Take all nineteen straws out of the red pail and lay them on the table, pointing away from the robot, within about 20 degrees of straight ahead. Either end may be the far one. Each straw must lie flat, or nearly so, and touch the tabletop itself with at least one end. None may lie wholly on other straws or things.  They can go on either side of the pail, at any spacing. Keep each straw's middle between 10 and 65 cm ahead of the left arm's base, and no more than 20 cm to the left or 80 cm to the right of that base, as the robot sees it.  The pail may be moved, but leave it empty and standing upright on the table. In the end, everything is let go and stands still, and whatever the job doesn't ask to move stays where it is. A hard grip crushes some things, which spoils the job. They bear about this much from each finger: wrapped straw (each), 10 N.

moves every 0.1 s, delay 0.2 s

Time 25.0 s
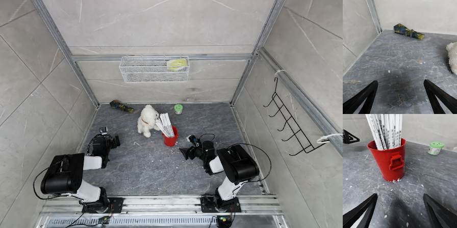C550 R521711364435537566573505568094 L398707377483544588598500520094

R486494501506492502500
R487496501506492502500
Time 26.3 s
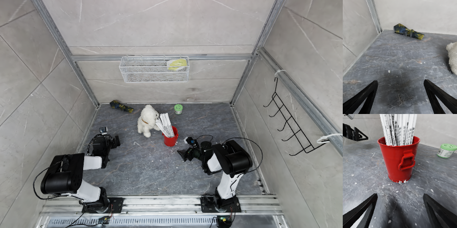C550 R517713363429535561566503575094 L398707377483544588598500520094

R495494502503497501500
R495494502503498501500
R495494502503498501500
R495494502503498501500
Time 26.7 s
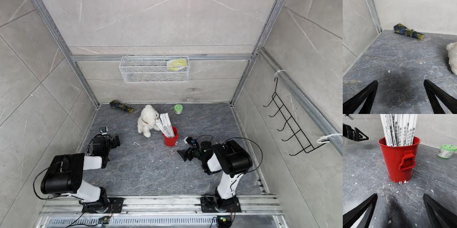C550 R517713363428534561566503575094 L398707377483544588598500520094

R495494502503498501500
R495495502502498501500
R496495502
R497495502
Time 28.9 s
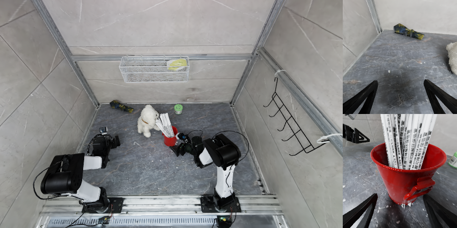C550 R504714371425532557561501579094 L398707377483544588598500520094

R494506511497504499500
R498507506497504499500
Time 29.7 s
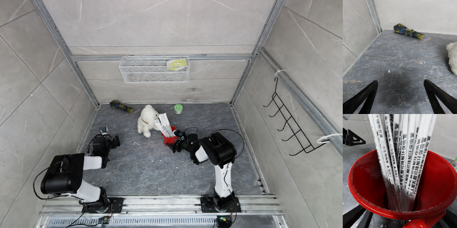C550 R499713377426531559562500578094 L398707377483544588598500520094

R502506501497502499460
R502506501497502499460
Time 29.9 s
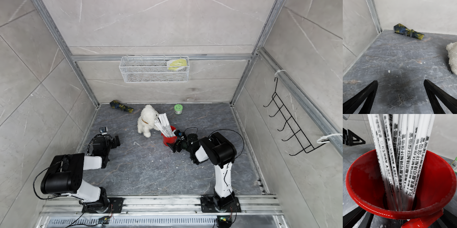C550 R499713377426531559562500578090 L398707377483544588598500520094

R502506501497502500490
R502506501497502500490
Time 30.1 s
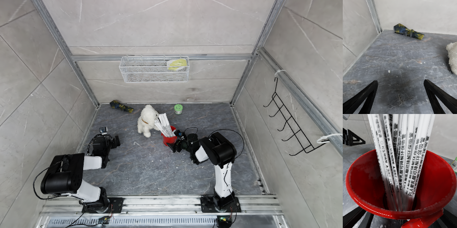C550 R499713377426531559562500578090 L398707377483544588598500520094

R502503501497502499490
R503500501497502499490
R502488501497502500490
R503477500498502500490
R503471500498502500490
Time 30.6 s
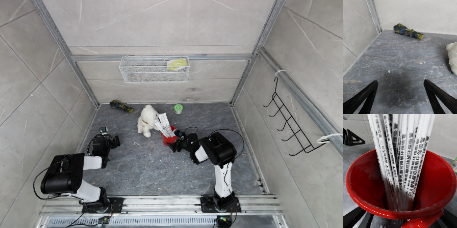C550 R499713377426531559562500578090 L398707377483544588598500520094

R502467502
R501473504502502501490
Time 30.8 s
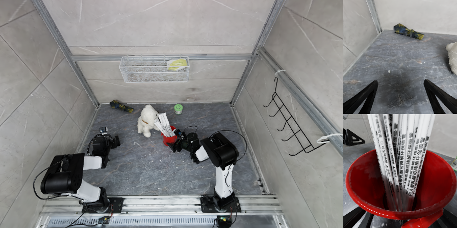C550 R499712376426534558562502578090 L398707377483544588598500520094

R500479505503502502490
R500483505504502502490
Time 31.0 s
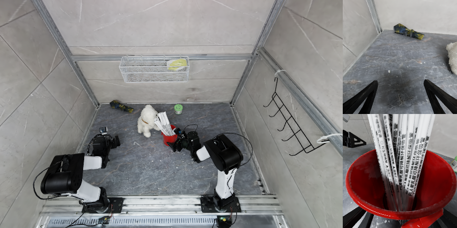C550 R500709376426535558563502578090 L398707377483544588598500520094

R500481506505502502490
R499480506506502503490
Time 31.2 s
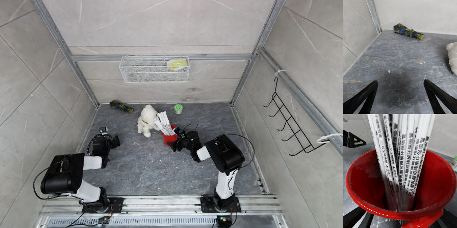C550 R500709375427537557563503578090 L398707377483544588598500520094

R499479506506502503490
R499478506506501503490
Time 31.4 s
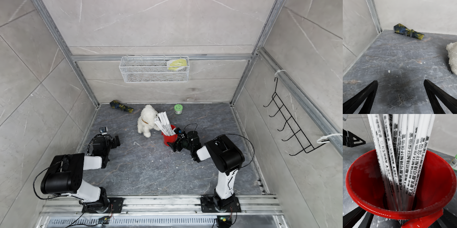C550 R500710375427537557563504578090 L398707377483544588598500520094

R499478506506501503490
R498478506506501503490
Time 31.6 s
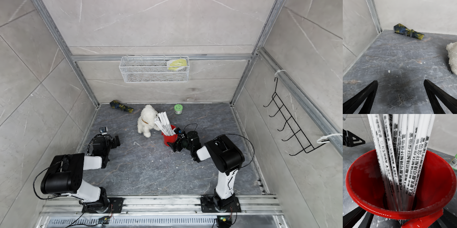C550 R500710375427538557563504577090 L398707377483544588598500520094

R498477507507501503490
R498476507507501504490
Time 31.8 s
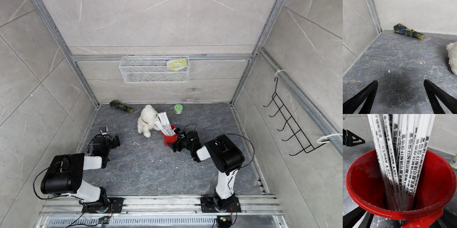C550 R500710375428538557563504577090 L398707377483544588598500520094

R498476507507501504490
R498476507507501504490
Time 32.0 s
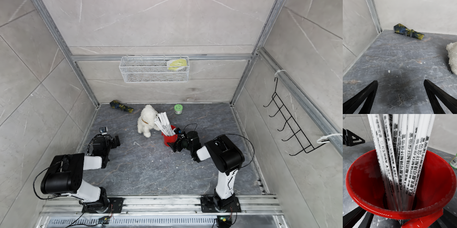C550 R500710375428539557563504577090 L398707377483544588598500520094

R498476507507501504490
R498476507507501504490
R498476507507501504490
R498477507507501503490
R498480506507501503490
R499486505505501502490
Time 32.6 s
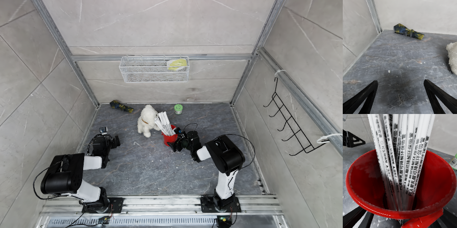C550 R500709375427537558563504577090 L398707377483544588598500520094

R500493503503501501490
R500495502
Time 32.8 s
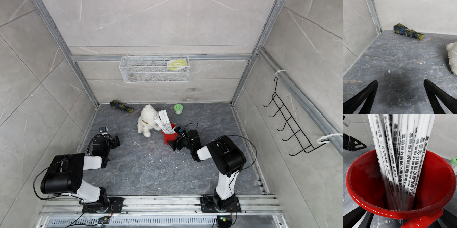C550 R500706376427534559564502577090 L398707377483544588598500520094

R500495502
R500495502
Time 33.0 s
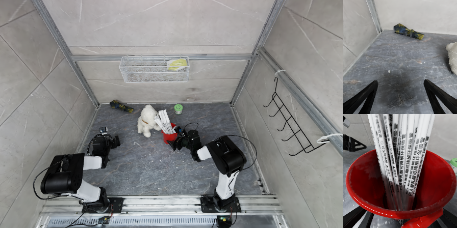C550 R500706376427534559564502577090 L398707377483544588598500520094

R500495502
R499495502
R499496501
R499498501
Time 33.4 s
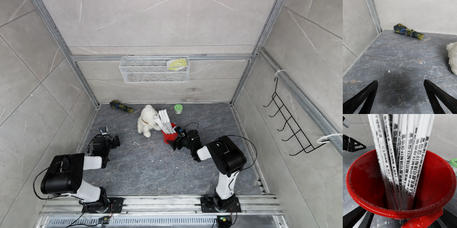C550 R500705377427534560564502577090 L398707377483544588598500520094

hold
hold
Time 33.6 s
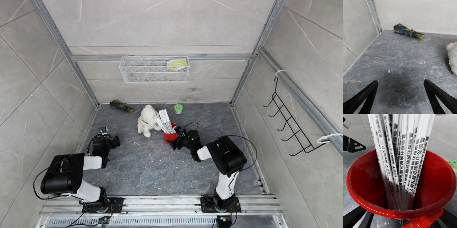C550 R500705377427533560564501577090 L398707377483544588598500520094

hold
hold
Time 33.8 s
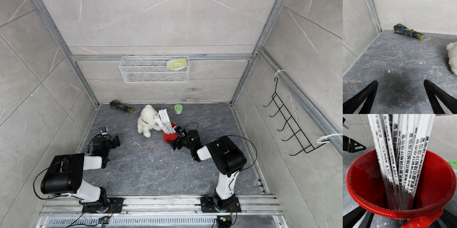C550 R500705377427533560564501577090 L398707377483544588598500520094

R500497499498500500490
R500495498496500500490
R500492494490500500490
R499491489485500500490
R498495479477501500490
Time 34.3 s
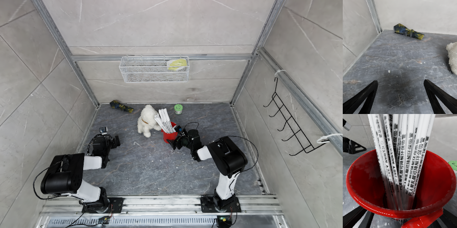C550 R500703377427533560564502576090 L398707377483544588598500520094

R497500471472501499490
R497508464467501499490
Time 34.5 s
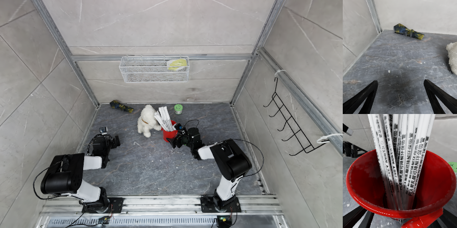C550 R499698376427534560565506576090 L398707377483544588598500520094

R499513461465501498490
R500516459464502498490
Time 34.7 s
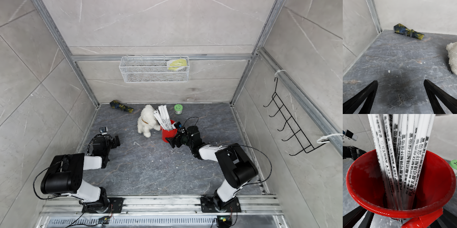C550 R498695374427537557565512575090 L398707377483544588598500520094

R499516457463501498490
R498514455464501498490
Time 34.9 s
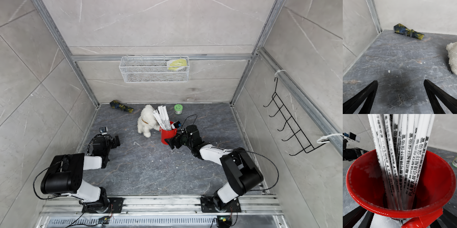C550 R497694368427545551565524572090 L398707377483544588598500520094

R498512455464501498490
R498512455464501499490
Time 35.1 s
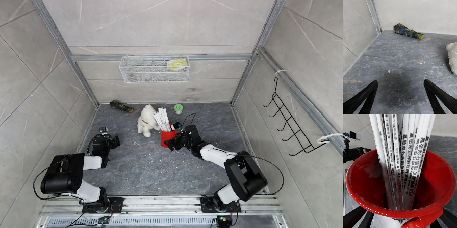C550 R497694363427552545566534567090 L398707377483544588598500520094

R498512455464500499490
R499513457465500499490
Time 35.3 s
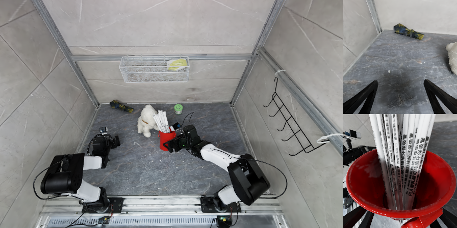C550 R496693358428558538567543561090 L398707377483544588598500520094

R499513458465500499490
R499514462465500500490
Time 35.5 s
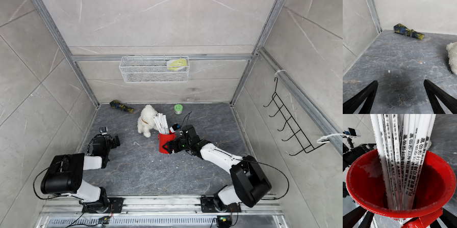C550 R495694353428562531567552553090 L398707377483544588598500520094

R499515466465500500490
R500518472465499500490
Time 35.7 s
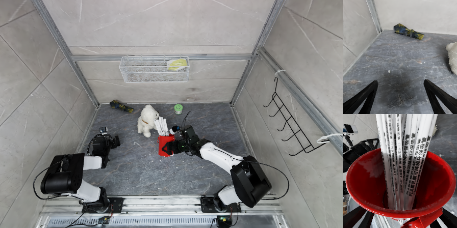C550 R494695349428566523568558545090 L398707377483544588598500520094

R501524476464499500490
R503526481463498500490
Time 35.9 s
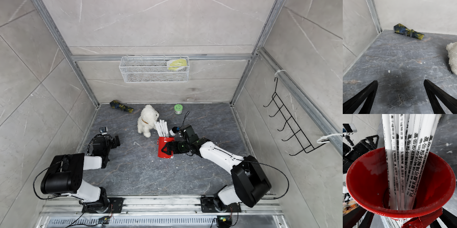C550 R494694346427567515567564537090 L398707377483544588598500520094

R504524485463498500490
R504518489463498501490
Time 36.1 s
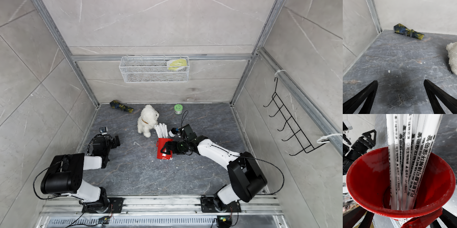C550 R493697344427568506567569528090 L398707377483544588598500520094

R503513488463498502490
R504509486463498503490
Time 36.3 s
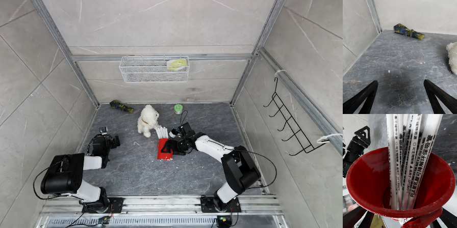C550 R493700345427569497567572518090 L398707377483544588598500520094

R505505483462497503490
R506502480461497503490
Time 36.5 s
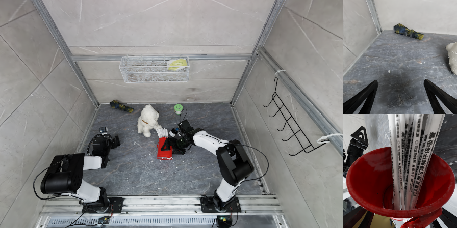C550 R493701347427567489567574508090 L398707377483544588598500520094

R505500477461497504490
R505498468462497504490
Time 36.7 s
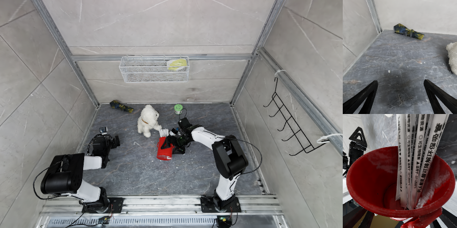C550 R493701348426565481566575498090 L398707377483544588598500520094

R505496461462498504490
R503494452465498503490
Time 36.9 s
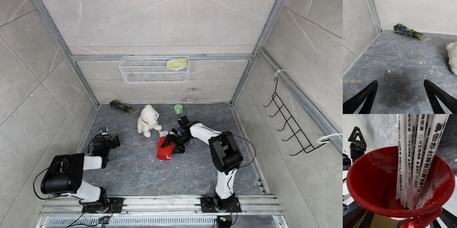C550 R492701349426562474565575492090 L398707377483544588598500520094

R502492447467499503490
R501493442471500503490
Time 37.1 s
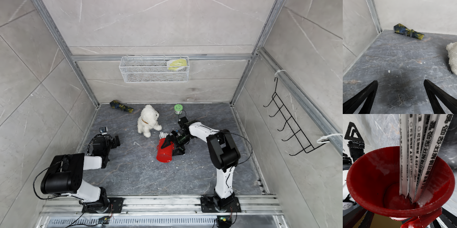C550 R493701345425557465565574482090 L398707377483544588598500520094

R501494436472500502490
R500490435478501502490
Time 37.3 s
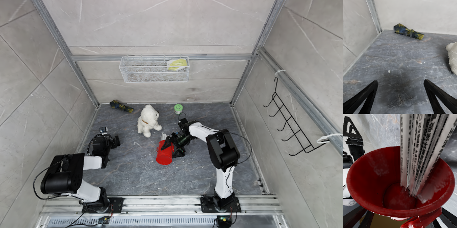C550 R493700341425553461564573476090 L398707377483544588598500520094

R499488441482501502490
R499490443485502502490
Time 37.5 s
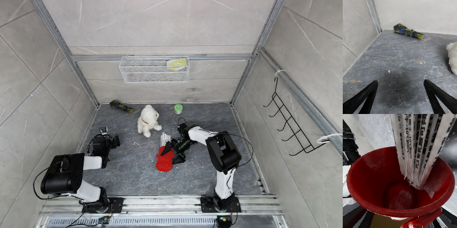C550 R492701332425550456564571471090 L398707377483544588598500520094

R499493446486502501490
R500492450490502500490
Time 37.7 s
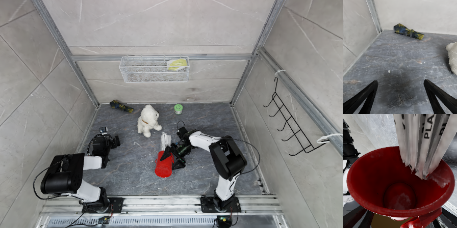C550 R492699324425548454564571470090 L398707377483544588598500520094

R500490454494502499490
R501488465501502498490
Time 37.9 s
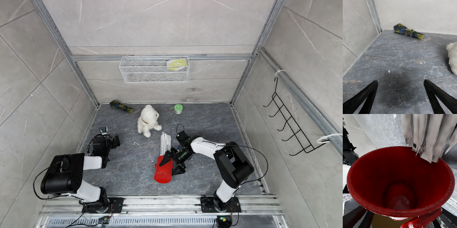C550 R491698316425547454563571469090 L398707377483544588598500520094

R503491473507502496490
R505498486511503493490
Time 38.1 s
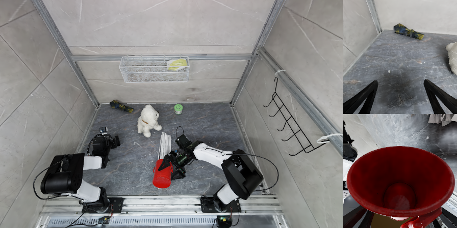C550 R490695310424546455561574471090 L398707377483544588598500520094

R508506492514503491490
R510513499515503490490
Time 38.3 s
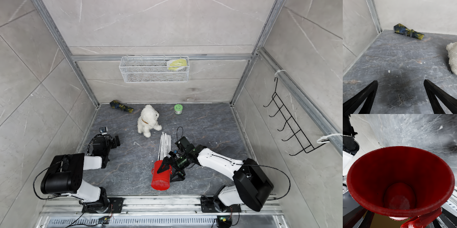C550 R490691307423547458560576476090 L398707377483544588598500520094

R511517503517503490490
R512519505518502490490
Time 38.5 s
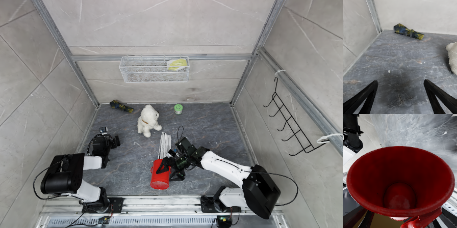C550 R489688307422552466559579486090 L398707377483544588598500520094

R512519506520501490490
R512519506522500490490
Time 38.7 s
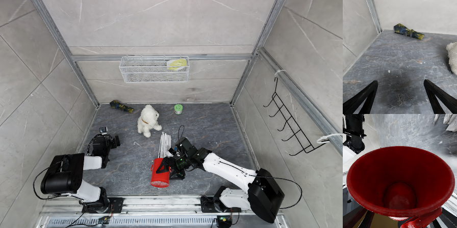C550 R489687308422557474560579493090 L398707377483544588598500520094

R511519507522500491490
R511520504515500491490
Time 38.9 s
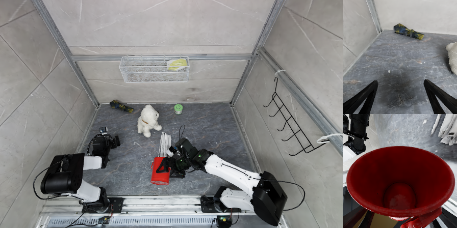C550 R489687310423561482561579502090 L398707377483544588598500520094

R511519505515500491490
R511519506516500491490
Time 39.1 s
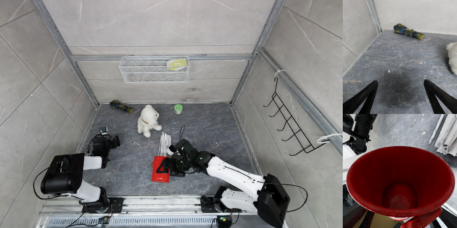C550 R489687311423563488562578510090 L398707377483544588598500520094

R510519504514499492490
R510518504514500492490
